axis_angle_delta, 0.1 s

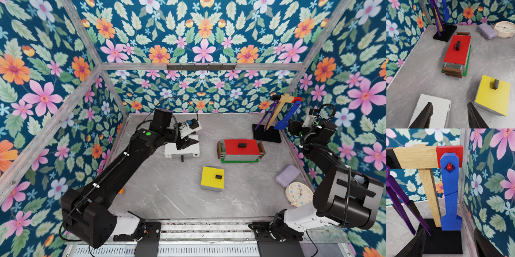R 458 -488 246, 95 -17 -26, -18 -98 -1, 59. L 330 53 284, 31 -80 -51, -95 -25 -17, 45. Camera -44 63 804, 63 0 -77, 0 -100 0

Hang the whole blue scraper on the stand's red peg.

right position: -1.5 0.3 -0.2; rotation: -0.39 0.14 0.91 0.7; gripper: 6.0
left rotation: 0.05 0.95 -0.31 0.1; gripper: 4.5
